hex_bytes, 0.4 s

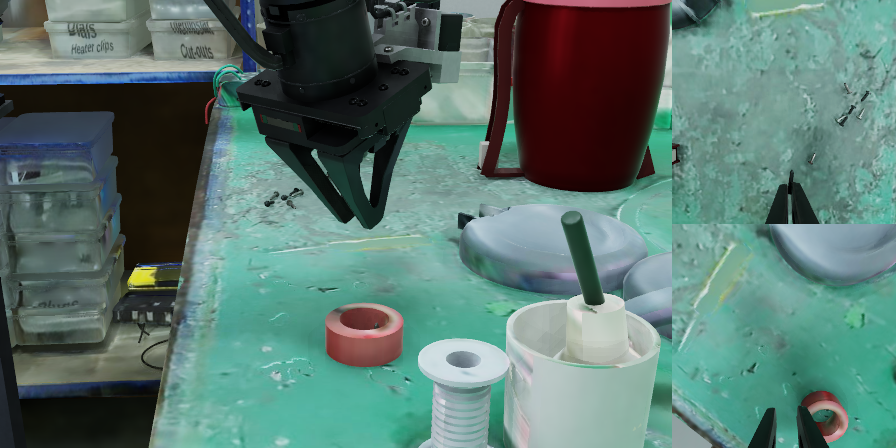R 13 180 521, 19 95 23, 74 1 -67, 16. L 15 177 807, 4 94 -33, -100 2 -9, 4. Camera 256, 0 35 94, 100 1 0

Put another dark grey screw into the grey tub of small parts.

95E64E8B0854853750D3C6436CE71192787462EFAE
